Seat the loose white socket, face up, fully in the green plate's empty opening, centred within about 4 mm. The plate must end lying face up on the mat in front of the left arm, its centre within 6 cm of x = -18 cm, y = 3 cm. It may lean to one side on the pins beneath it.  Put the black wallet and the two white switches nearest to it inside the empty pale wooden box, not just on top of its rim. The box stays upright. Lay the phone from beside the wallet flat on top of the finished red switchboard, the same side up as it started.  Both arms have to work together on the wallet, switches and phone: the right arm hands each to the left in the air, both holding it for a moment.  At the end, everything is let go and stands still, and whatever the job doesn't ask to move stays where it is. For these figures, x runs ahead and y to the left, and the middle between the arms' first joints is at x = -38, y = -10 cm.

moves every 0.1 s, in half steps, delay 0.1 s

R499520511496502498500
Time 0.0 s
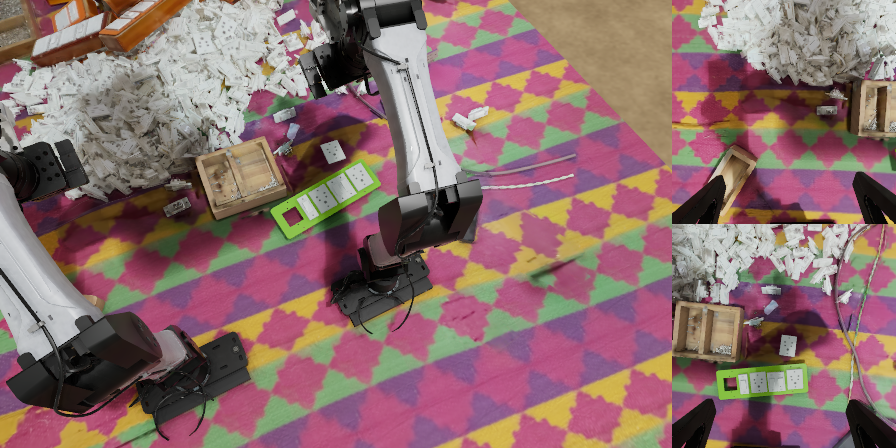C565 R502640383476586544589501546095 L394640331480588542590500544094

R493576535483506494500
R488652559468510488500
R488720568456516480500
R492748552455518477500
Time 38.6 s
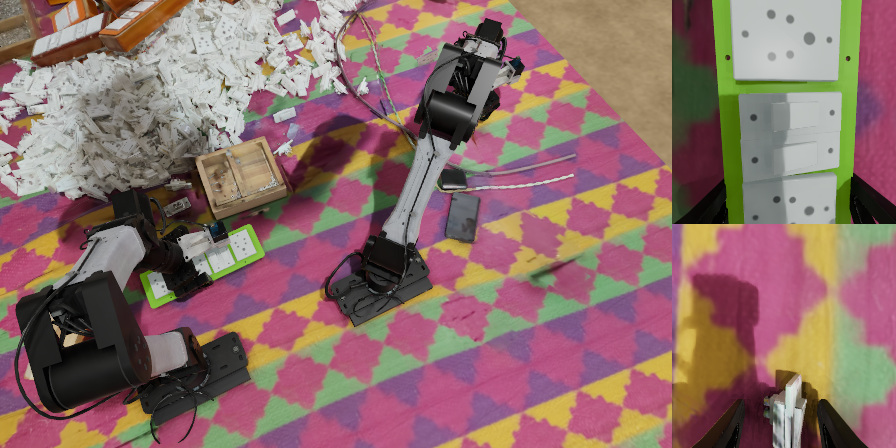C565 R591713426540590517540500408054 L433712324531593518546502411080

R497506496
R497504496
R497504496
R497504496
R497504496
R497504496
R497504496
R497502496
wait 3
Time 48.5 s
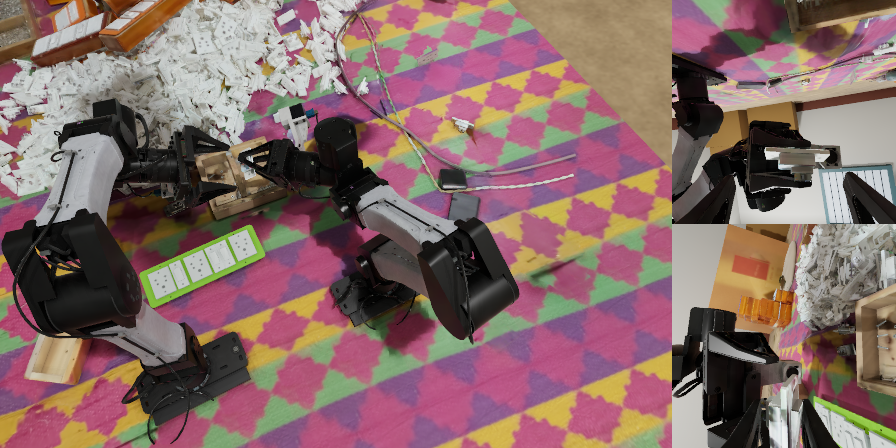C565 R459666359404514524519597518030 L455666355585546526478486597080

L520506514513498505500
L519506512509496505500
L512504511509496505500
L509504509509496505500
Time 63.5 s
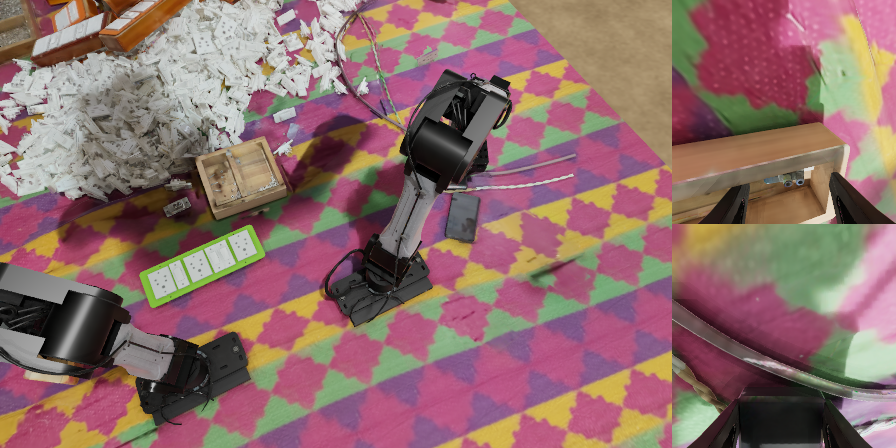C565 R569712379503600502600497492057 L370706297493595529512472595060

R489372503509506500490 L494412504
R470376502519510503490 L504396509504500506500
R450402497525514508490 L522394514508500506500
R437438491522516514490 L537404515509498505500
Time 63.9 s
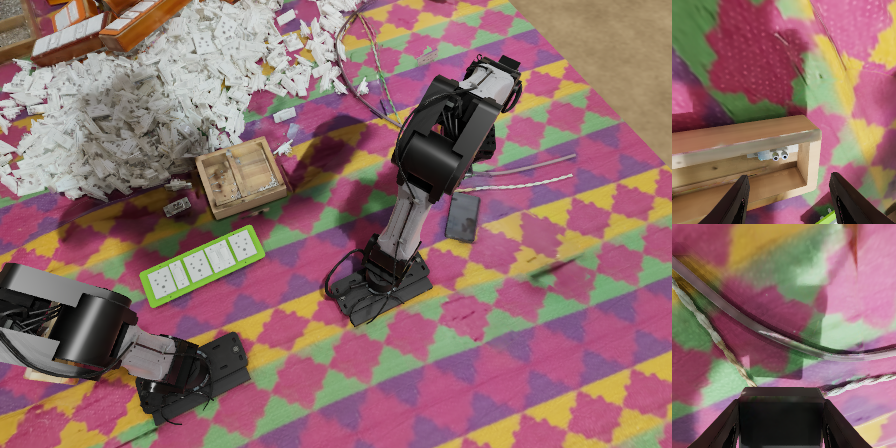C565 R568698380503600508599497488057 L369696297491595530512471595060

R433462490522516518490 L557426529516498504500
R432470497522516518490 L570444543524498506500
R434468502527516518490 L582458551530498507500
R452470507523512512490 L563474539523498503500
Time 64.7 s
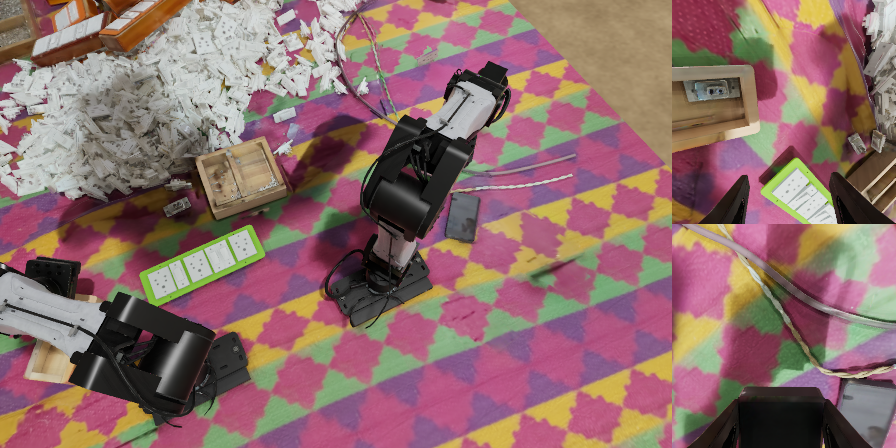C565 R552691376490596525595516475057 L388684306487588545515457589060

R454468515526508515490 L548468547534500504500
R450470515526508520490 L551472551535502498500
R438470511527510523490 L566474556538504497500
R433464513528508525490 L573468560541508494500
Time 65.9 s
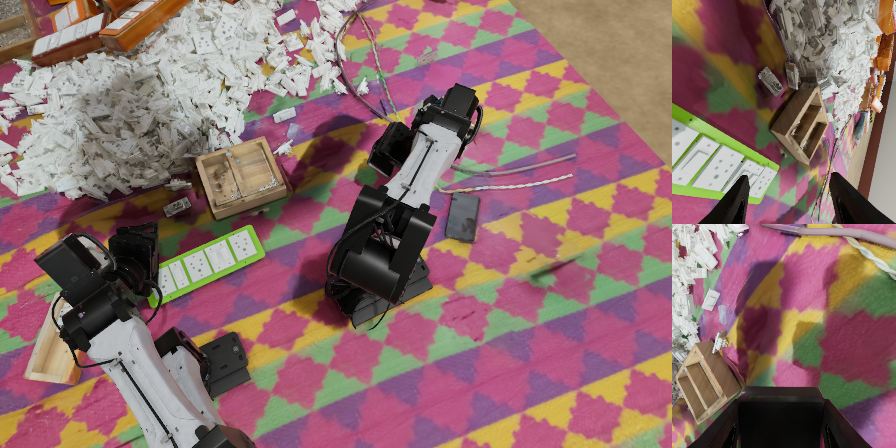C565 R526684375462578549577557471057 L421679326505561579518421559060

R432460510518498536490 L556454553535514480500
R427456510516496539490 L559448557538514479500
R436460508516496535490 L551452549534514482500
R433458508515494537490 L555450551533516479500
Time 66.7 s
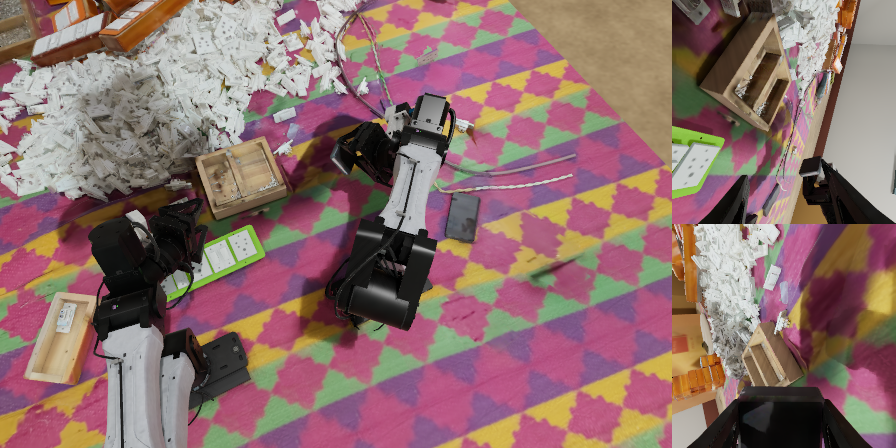C565 R507680374436558550554581475057 L441677338532541585507409541060

R441458506508488533490 L552444542531520480500
R437454504507486535490 L559444543531524475500
R430450505508484538490 L564434546532528472500
R442456504509486531490 L554436539531524478500
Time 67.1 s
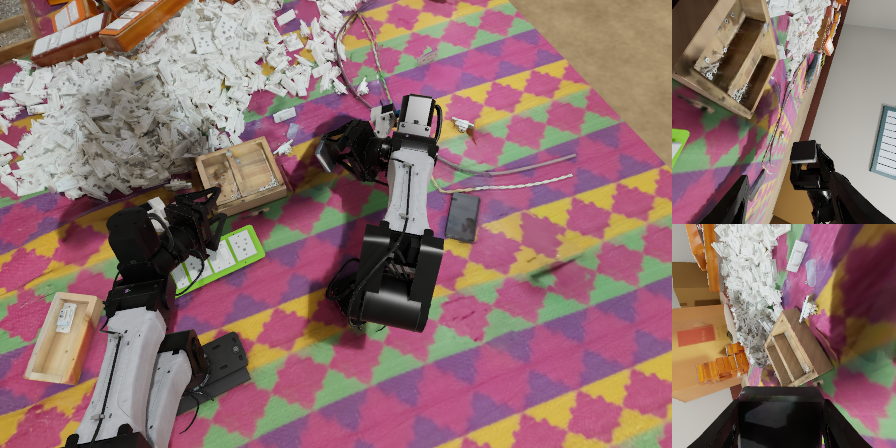C565 R498677374425548545541588474057 L449676344545533583500407537060

R445454503507484530490 L557440534530526477500
R449450508508484529490 L553436529529524479500
R445452503506482528490 L554432530531526480500
R458462503507486522490 L541438521526520484500
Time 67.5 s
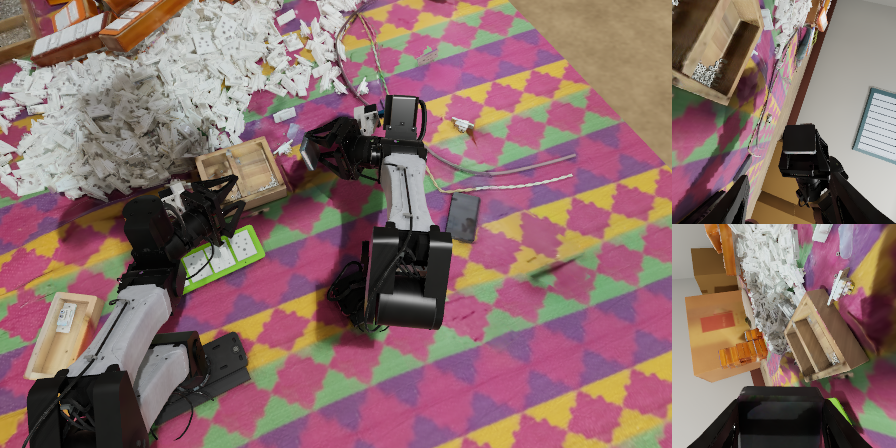C565 R489675373416538538530592474057 L457676349558525578493407535060

R466462505506488519490 L533434519528518485500
R469464504507488517490 L531432518527516487500
R468466502508488515490 L533438519524518488500
R470468501509488513490 L529440517523516489500
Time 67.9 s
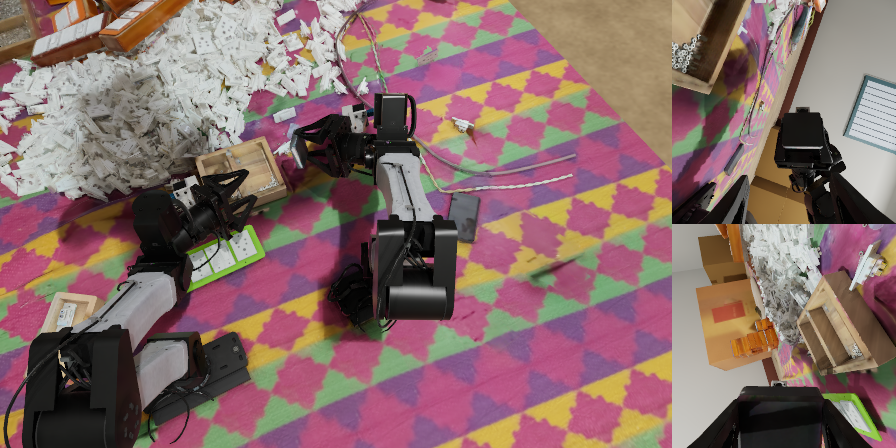C565 R484673373411532533524593472057 L462675352565519574489406533060

R475468501509490513490 L525438517525514490500
R477470502510490512490 L524440515522514491500
R478470500510490512490 L524444515522514491500
R478470500510488512490 L524446515520514492500
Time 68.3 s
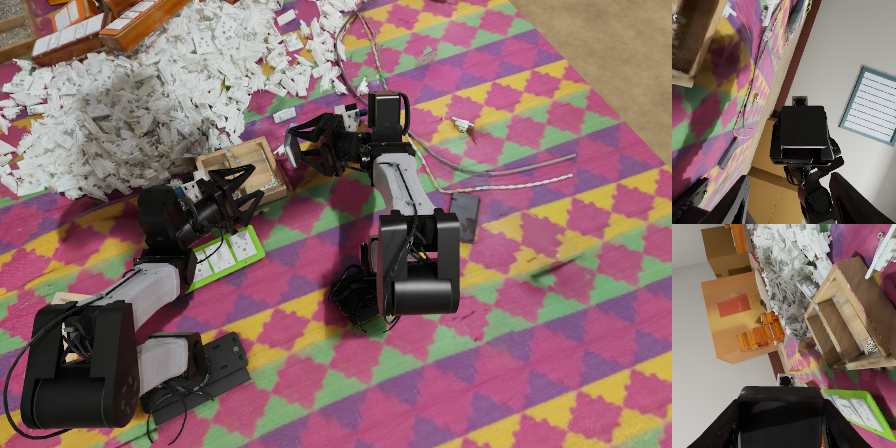C565 R481672373409529529520593470057 L465674354569514571486406532060

R482472500511490510490 L519450512519510494500
R487474500512492506490 L514450507518508496500
R491474500513494505490 L509452505520506497500
R491476500513494505490 L507456504517506497500
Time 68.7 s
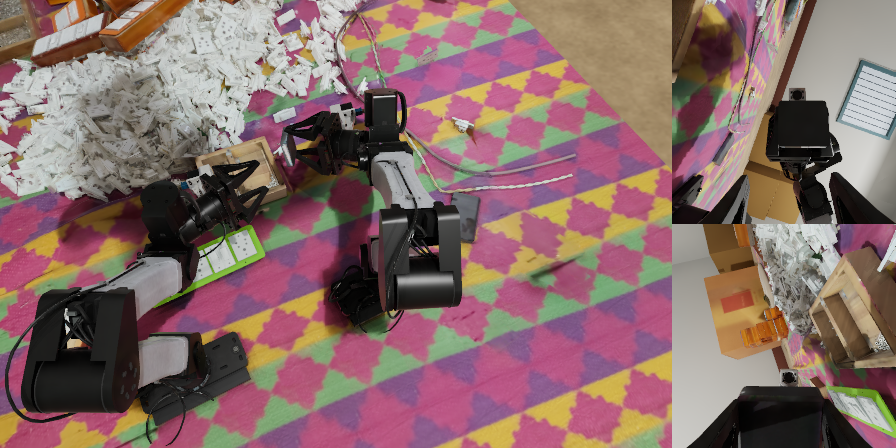C565 R480671373407526527518593469057 L467672355571512569485406532060

R491478500513494505490 L506458505517504497500
R492478498514494503490 L506462505516504499500
R494482499513496502490 L504466505514504498500
R498486499508498502490 L504478502510502498500
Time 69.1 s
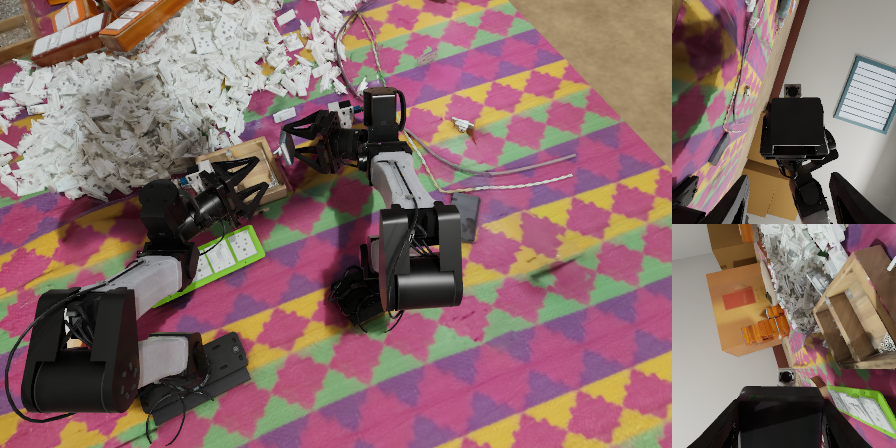C565 R479670373407525526517594472057 L467670355572509569485405529060

R500488500506498501490 L503490499
R500492500
R499496502
R501496503 L498504499
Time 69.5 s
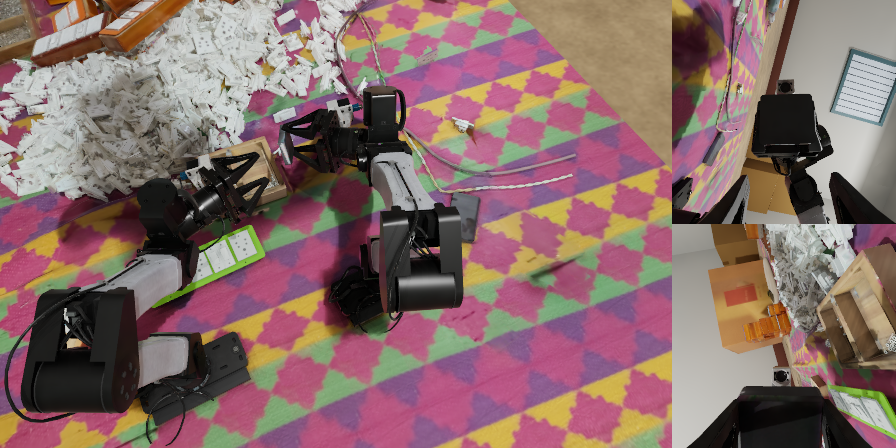C565 R479669373406523526517595474057 L468667355573505568484404524060

R501496503 L498506499
R501496503 L498506499
L500506500
L500506500
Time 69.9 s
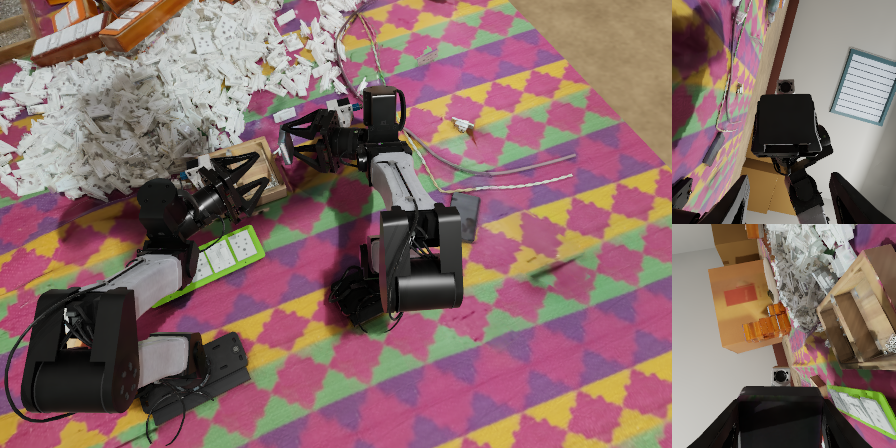C565 R479669373406523526517595475057 L468667355573505568484404524060

L498504499
L497506501
L497504501
L497504501
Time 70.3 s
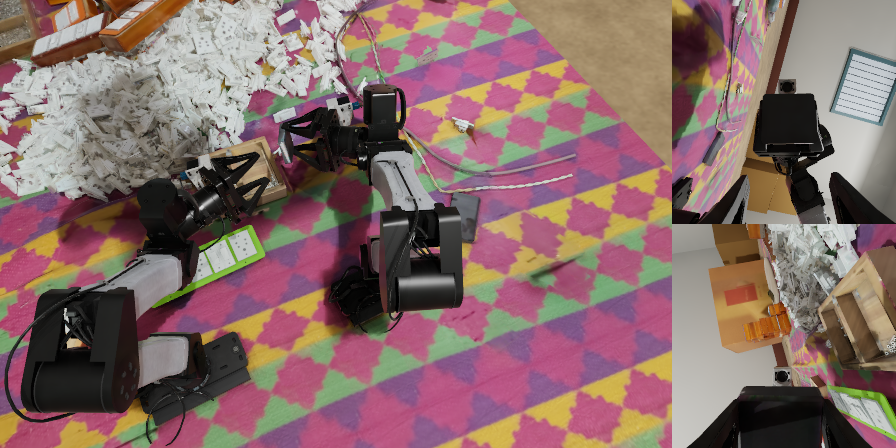C565 R479668373406523526517595475057 L468667355573505568484404524060

L497504501
L498506499
L500504500
L500504500
L500504500
hold
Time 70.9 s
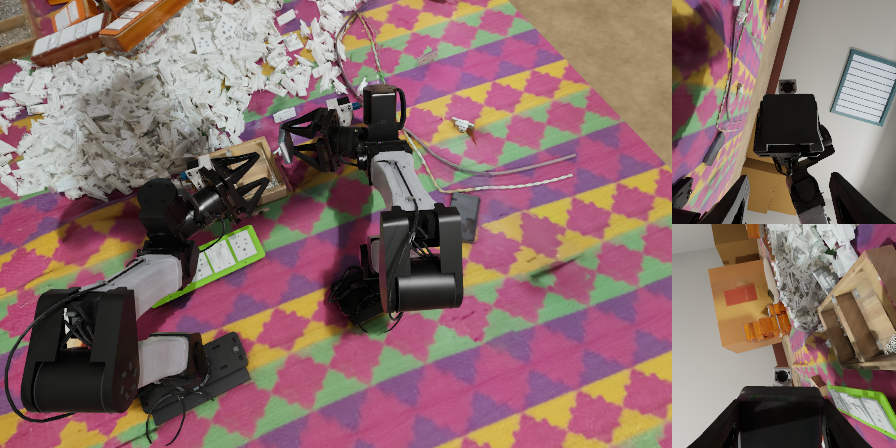C565 R479668373406523525517595475057 L468667355573505568484404524060

hold
hold
L519498516500500500520
L533496528500500500520
L538490535502500501511
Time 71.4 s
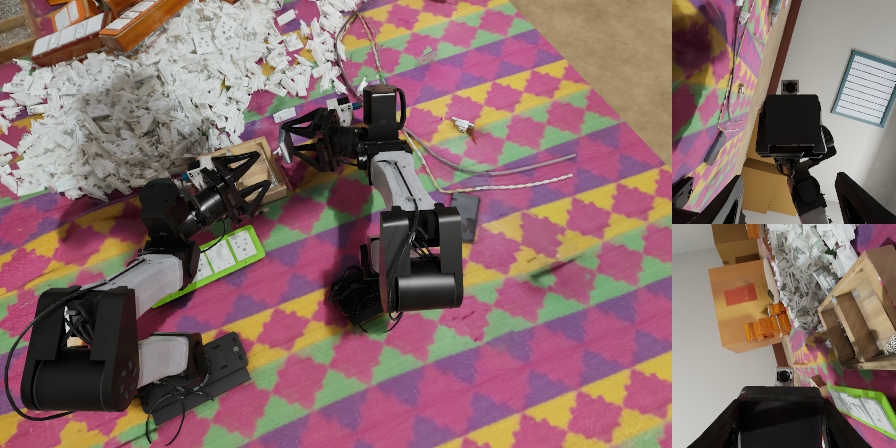C565 R479668373406523525517595475057 L469668356574507567485405526074

L531478541506498501500
L522474540509496500500
L520480535507496499500
L517482529507496499500
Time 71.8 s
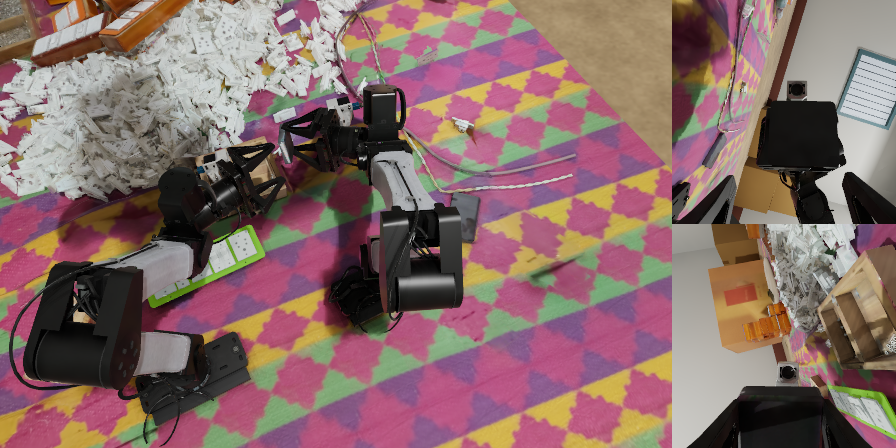C565 R479668373406523525517595475057 L475669360574509567486405528079

L512476524510498498500
L512472524510498498500
L514472525510498498500
R496500494 L519472525510500498500
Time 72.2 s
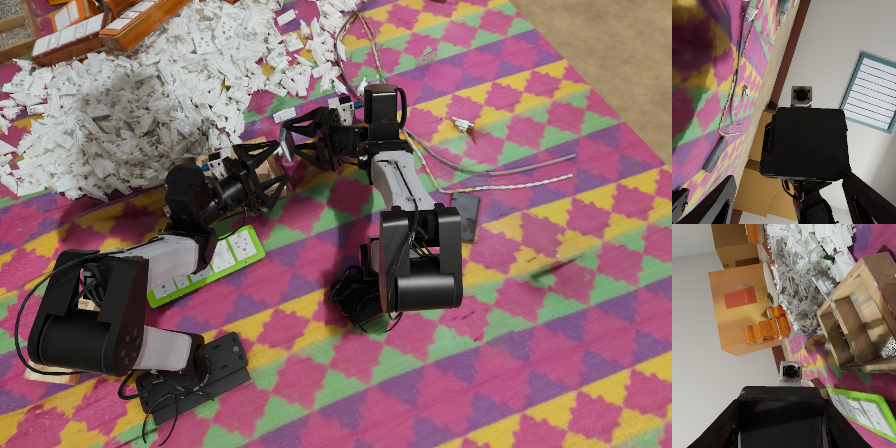C565 R479668374407524528517595475057 L476671362573510567486405529079

R494500490 L520472526510500498500
R493500487498494504490 L519470521510502498500
R489498481500490504490 L517468515513502497500
R487498478499488506490 L516468513513502497500
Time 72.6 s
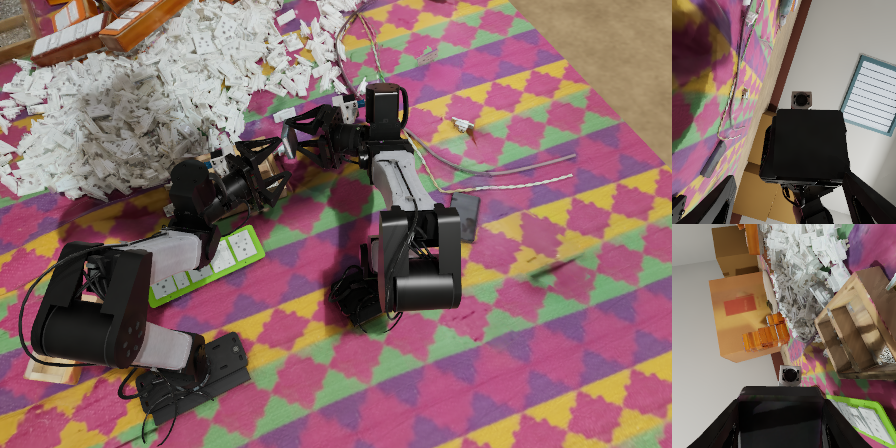C565 R480669376409525531518595475057 L477671364572510568486405529079

R487498478497488505490 L517468511511502497500
R488500476497488505490 L515470510510504498500
R488500476497488505490 L515470510510504498500
R488500476497488505490 L515470510510504498500
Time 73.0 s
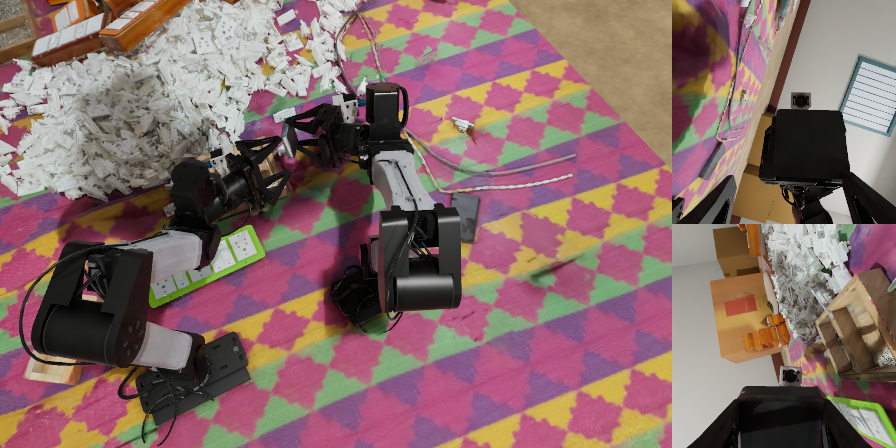C565 R481668376409525532518595475057 L477671364572510569485405529079

R488500476497488505490 L515470510510504498500
R488500476497488505490 L515470510510504498500
R488500476497488505490 L515470510510504498463
R488500476497488505490 L515470510510504498463
R486500475497486505490 L516482504505506498479
R486498475499486506490 L517500497500508500500
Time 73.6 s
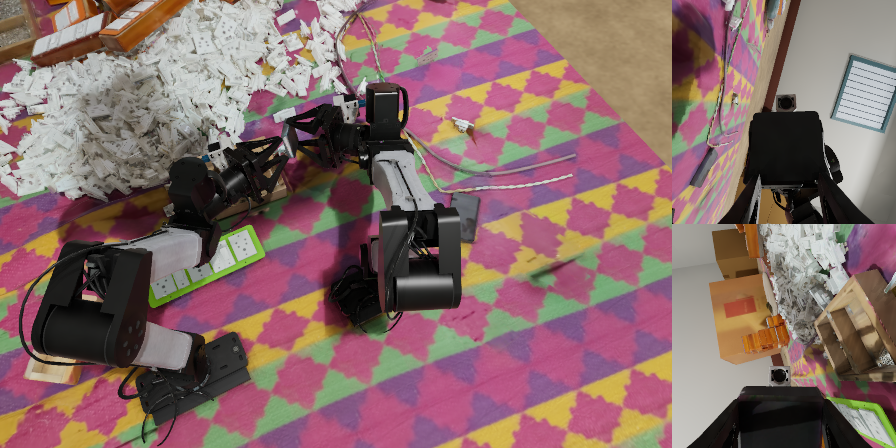C565 R481669376409526532518595475057 L477667366571506571484404524043

R486498475499486506490 L517500497500508500500
R486498475499486506490 L517500497500508500500
R486498475499486506490 L517500497500508500500
R486498475499486506490 L517500497498508499500
R486498475499486506490 L517500497498508499500
R486498475499486506490 L517500497500508500500
R486498475499486506490 L517500497500508500500
R486498475499486506490 L517500497500508500500
R486498475499486506490 L517500497500508500500
R486498475499486506490 L517500497500508500500
R486498475499486506490 L505498487500508500500
R486498475499486506490 L494498477500508500500
R486498475499486506490 L487498469500508500500
R488498476499488506490 L484498465497506501500
R495500484498492504490 L487500469497506501500
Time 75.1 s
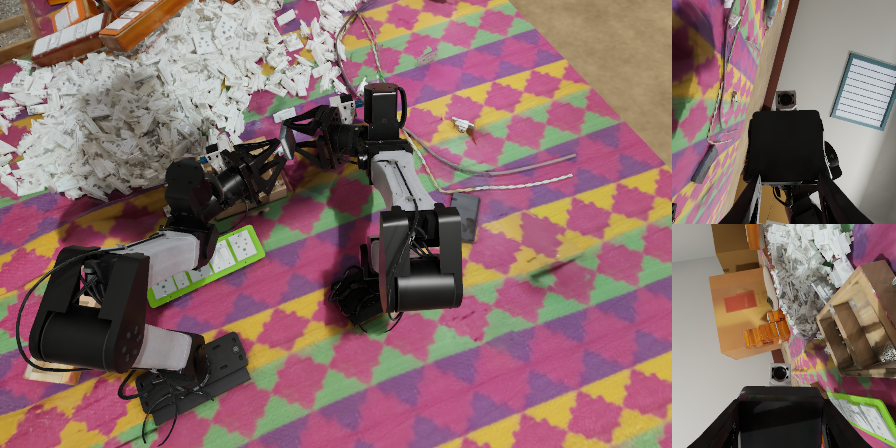C565 R480668375408525529518595475057 L476667365571505570484404523043

R500502496 L486502475497506501500
R503504504 L483504480
R506506510500506496490 L482500482
R507508513500508496490 L483492480
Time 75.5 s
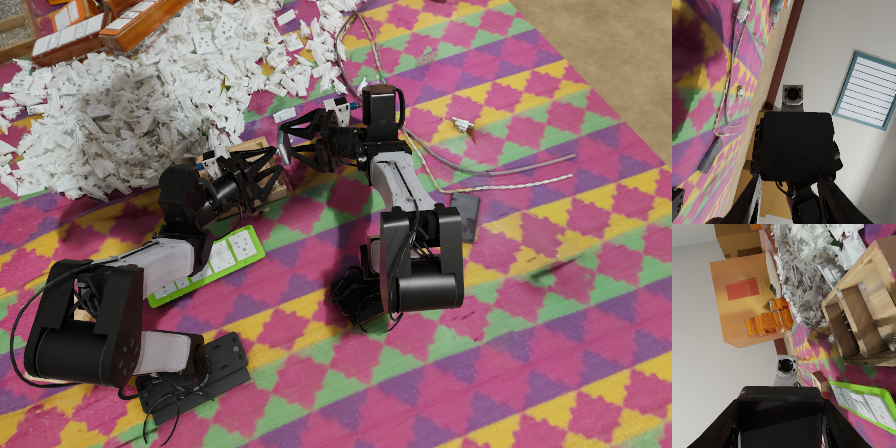C565 R478667371405521523516596476057 L474668361573507568485405527043

R507508513500508496490 L482484482506502501500
R507508513500508496490 L487486486506500501500
R506506510500508496490 L491488491506500501500
R505504507499506497490 L495490493
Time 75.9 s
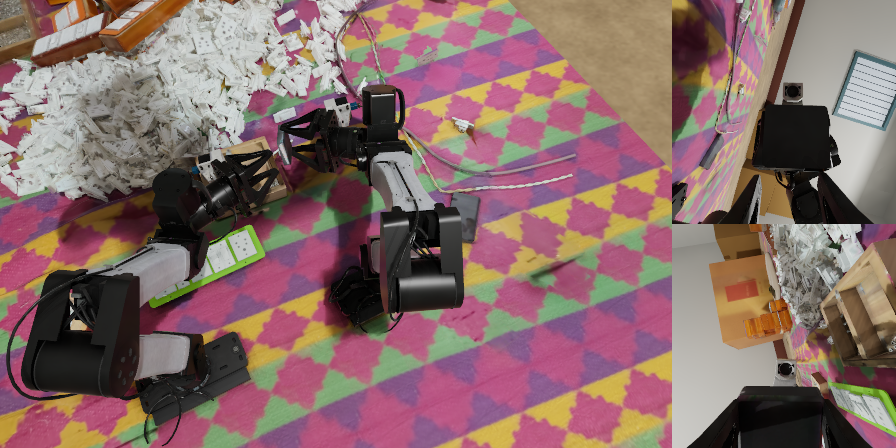C565 R478668372405522524516596476057 L472668359573507568484405527043

R503504504 L494490495506500501500
L494488495506500501500
L494488495506500501500
L493490496506500501500
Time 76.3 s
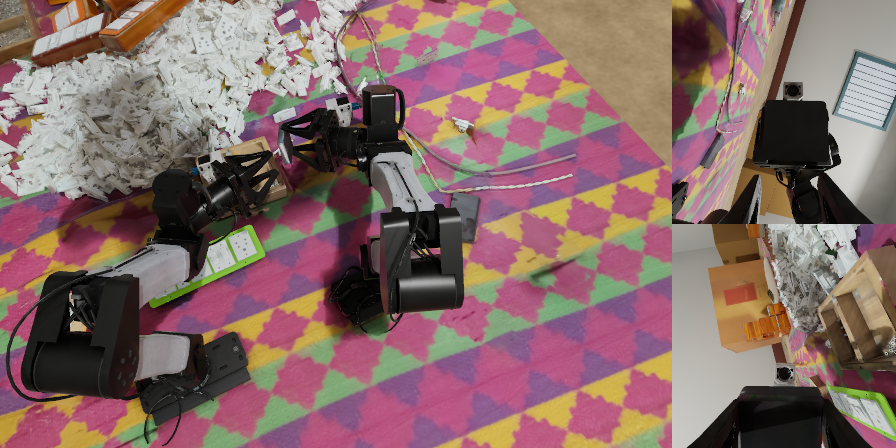C565 R478668373406523526517596476057 L472667359573507568484405527043

L496492498
hold
hold
hold
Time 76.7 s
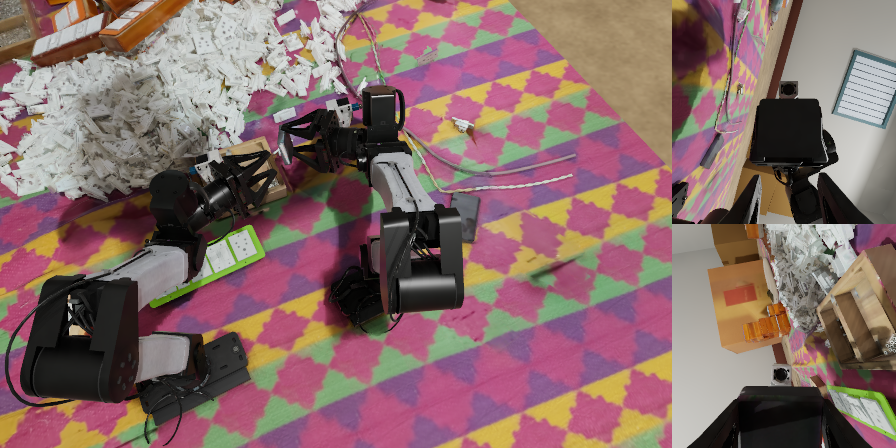C565 R478669372406524526517595475057 L472667358573507568485405526043

hold
hold
L500498504502500501540
L501498507502500501540
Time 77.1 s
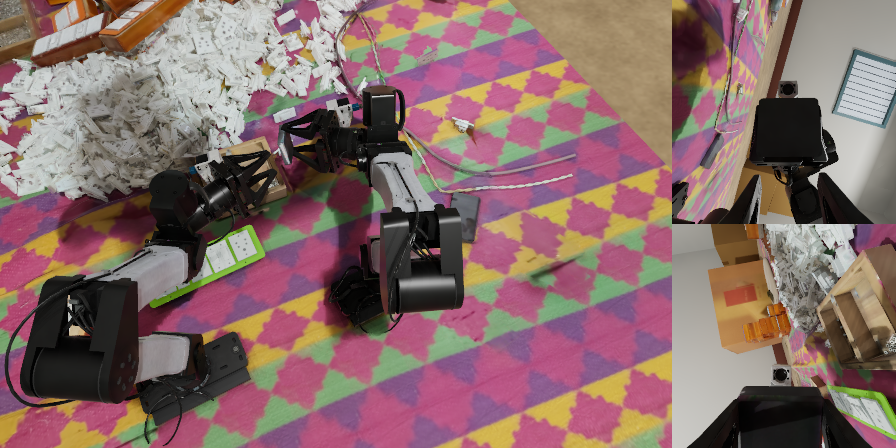C565 R479669373406524526517595475057 L472667358573506568485404525051

L507498513500500500533
L513498518501500498512
L519500525501500498507
L522498531
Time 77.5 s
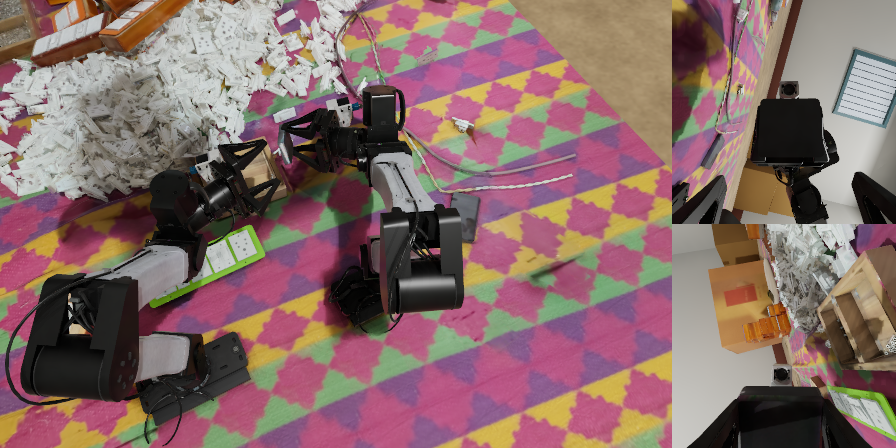C565 R479669373406523526517595475057 L472667359574507567485404525093

L524492532
L521488533
L516490531
L514494530
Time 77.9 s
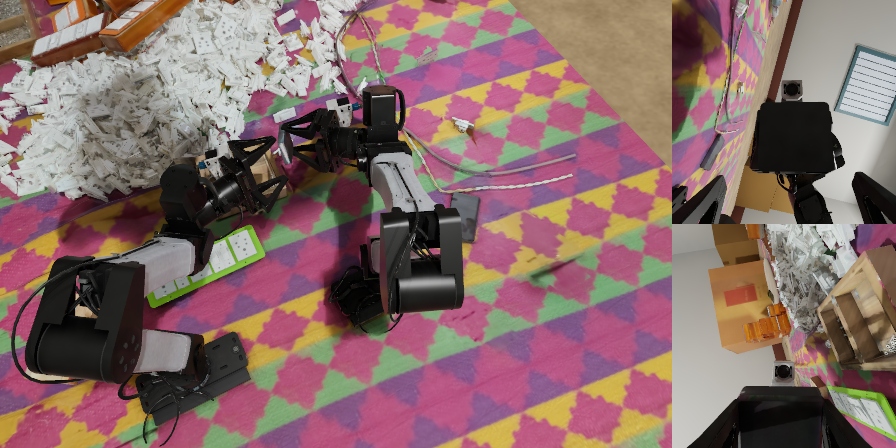C565 R479669373406523526517595475057 L476668361575506566486404525093

L512496529
L513496527
L511494526
L511494523
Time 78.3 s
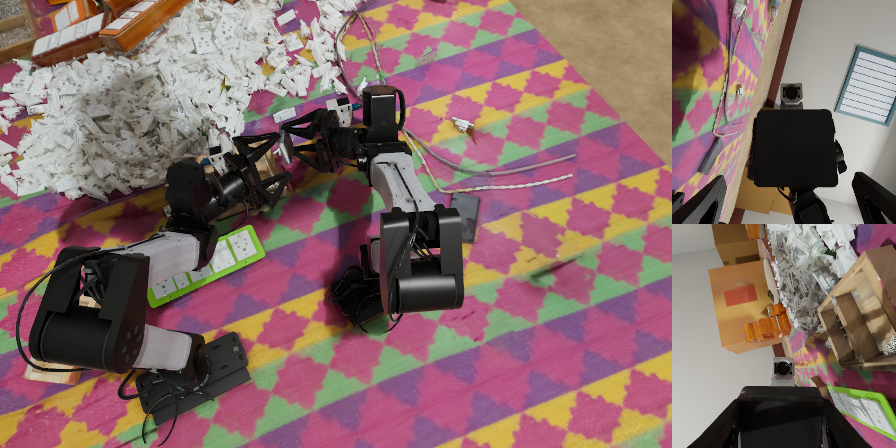C565 R479669373406523526517595475057 L477668363574506567486404525093

L508494520
L506496519
L505496516
L505496516
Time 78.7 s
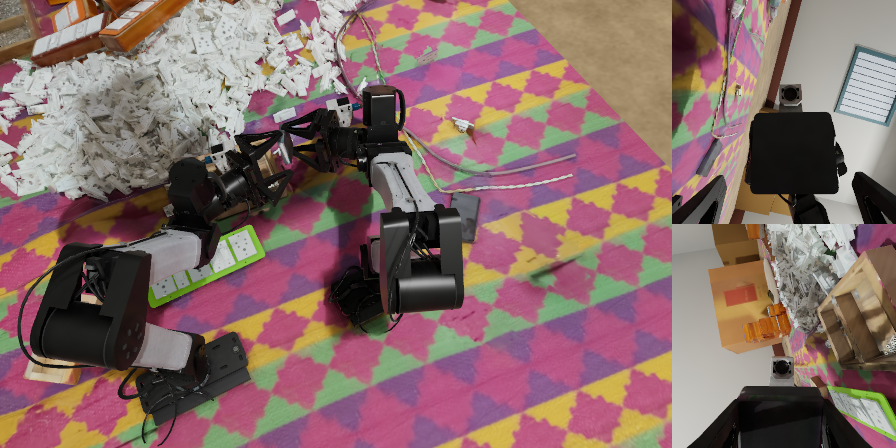C565 R479669373406523526517595475057 L478668364574506567486404524093

L505496516
L503496515
L503496513
L501498507
